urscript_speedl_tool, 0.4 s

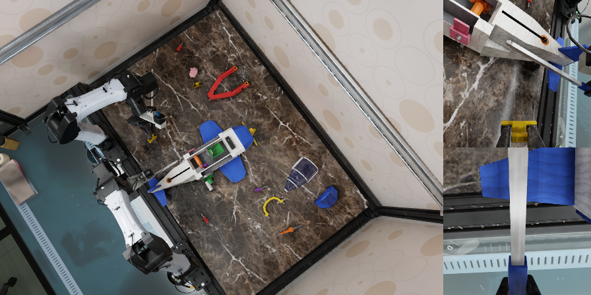R -352 1246 28, 0 100 1, 53 0 -85, 13. L -267 1178 237, 29 66 -69, -58 -46 -68, 14. Camera 1346, 0 99 15, 100 0 0

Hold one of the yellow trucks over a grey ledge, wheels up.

speedl(in_tool([0.000, 0.001, 0.000, 0.00, 0.00, 0.00]), a=5) # right
rq_move(231) # right
speedl(in_tool([-0.001, -0.014, 0.000, 0.02, -0.01, 0.01]), a=5) # left
rq_move(255) # left
